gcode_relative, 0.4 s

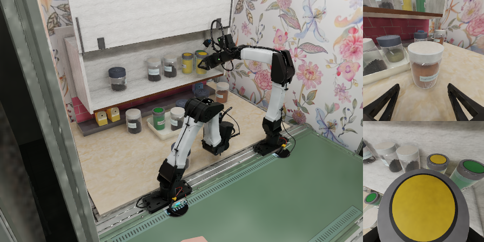R 469 -218 296, 82 29 -49, 33 -94 0, 68. L 210 -108 61, 86 -48 -17, -48 -88 1, 91. Camera -668 694 866, 69 -47 -54, -56 -83 0

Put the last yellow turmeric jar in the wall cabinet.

T1 G91 G1 X39.1 Y3.7 Z-12.9 A0.0 B0.2 C0.0 S47.6
T2 G91 G1 X41.6 Y-24.3 Z-11.9 A0.3 B0.1 C0.2 S92.0
